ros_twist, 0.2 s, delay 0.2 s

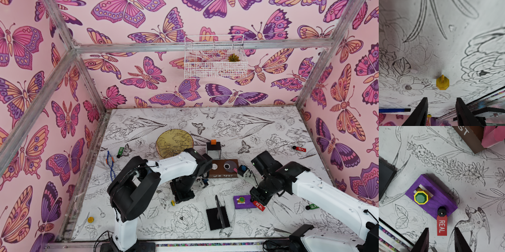R 183 -184 91, 13 15 -98, 72 -69 -1, 30. L 192 128 56, -13 33 -94, -93 -36 0, 36. Camera -117 66 887, 64 0 -77, -2 -100 -2

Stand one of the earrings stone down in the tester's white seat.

right_twist: {linear: {x: 0.000, y: 0.000, z: 0.000}, angular: {x: 0.00, y: 0.00, z: 0.00}}
right_gripper: {position: 0.031}
left_twist: {linear: {x: -0.013, y: 0.021, z: -0.050}, angular: {x: 0.00, y: 0.00, z: 0.00}}
left_gripper: {position: 0.037}
